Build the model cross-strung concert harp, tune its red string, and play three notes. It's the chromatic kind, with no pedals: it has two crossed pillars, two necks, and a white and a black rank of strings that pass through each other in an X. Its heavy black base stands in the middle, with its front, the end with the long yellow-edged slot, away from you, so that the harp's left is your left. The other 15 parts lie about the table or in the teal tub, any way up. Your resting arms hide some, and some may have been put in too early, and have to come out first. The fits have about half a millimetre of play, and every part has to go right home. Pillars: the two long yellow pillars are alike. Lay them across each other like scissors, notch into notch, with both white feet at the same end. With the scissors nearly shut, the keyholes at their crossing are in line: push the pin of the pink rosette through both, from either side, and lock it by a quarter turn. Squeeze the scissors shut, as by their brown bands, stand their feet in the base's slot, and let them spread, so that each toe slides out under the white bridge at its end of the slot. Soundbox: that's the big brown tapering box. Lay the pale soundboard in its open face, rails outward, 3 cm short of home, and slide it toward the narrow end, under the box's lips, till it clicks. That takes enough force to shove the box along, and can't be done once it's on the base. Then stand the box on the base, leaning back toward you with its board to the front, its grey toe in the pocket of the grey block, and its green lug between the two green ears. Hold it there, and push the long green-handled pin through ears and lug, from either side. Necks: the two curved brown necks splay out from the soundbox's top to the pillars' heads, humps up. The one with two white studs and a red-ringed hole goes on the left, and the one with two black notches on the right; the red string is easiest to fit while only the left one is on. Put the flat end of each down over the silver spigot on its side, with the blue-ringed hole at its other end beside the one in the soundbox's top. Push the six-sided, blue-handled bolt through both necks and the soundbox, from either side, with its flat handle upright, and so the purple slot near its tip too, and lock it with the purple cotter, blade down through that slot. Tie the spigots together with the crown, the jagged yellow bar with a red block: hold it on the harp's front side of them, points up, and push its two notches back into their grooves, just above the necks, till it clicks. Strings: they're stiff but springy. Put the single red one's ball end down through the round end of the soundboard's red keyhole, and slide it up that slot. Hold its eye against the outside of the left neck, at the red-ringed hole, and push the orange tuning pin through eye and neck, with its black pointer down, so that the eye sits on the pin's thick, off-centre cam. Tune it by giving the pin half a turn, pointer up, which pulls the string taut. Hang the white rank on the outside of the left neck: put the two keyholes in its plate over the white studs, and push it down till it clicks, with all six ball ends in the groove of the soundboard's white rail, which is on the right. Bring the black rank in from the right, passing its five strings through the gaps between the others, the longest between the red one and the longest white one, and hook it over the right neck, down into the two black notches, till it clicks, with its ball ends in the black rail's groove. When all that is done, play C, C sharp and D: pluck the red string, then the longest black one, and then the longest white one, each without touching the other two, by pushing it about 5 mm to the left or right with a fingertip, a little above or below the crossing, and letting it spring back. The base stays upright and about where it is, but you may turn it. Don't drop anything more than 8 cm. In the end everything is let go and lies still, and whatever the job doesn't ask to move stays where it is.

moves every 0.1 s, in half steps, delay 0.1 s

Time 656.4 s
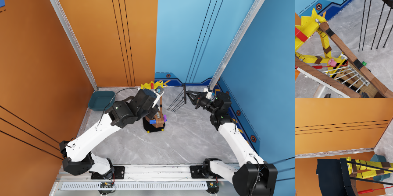C550 R561634373436507576498599489017 L508624347542559569572524435032

R491460488525494497490
R496470495518498498490
R497480499515500499490
R500486500510500498490
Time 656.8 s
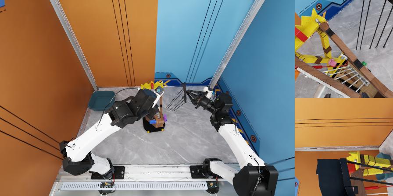C550 R559630372433501574498600497017 L508624347542559569572524435032

R503492501506502500490
R503496501
hold
R503504503
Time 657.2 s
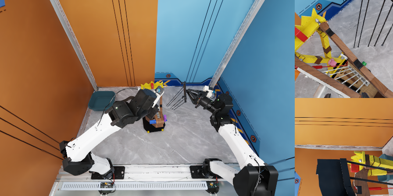C550 R559628371433498574499600501017 L508624347542559569572524435032

R503504501
R501504502
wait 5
R487504500
R475506501500506500490
R461510497
